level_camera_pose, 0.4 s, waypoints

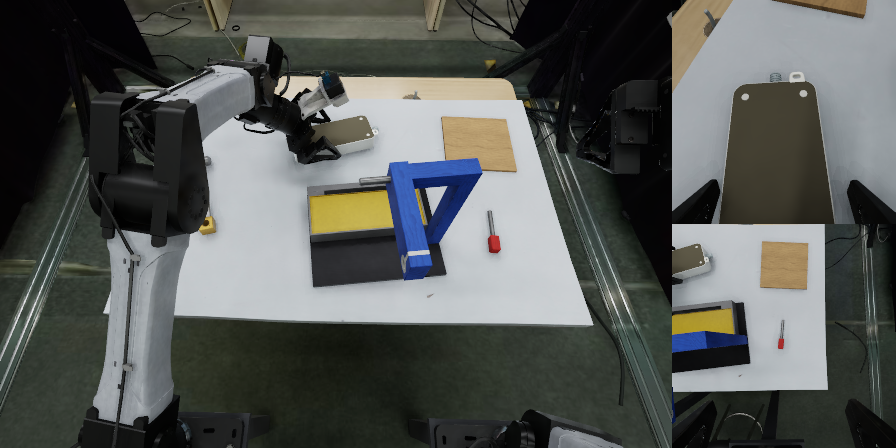R 282 256 211, 0 89 46, 100 1 -3, 95. L -17 544 482, 71 68 16, 22 0 -97, 95. Camera 574, -1 89 46, 100 1 0
R570564303500589546600501497095 L496636371571568516522500403095

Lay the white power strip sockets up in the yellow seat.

L497637372569570518525500403095
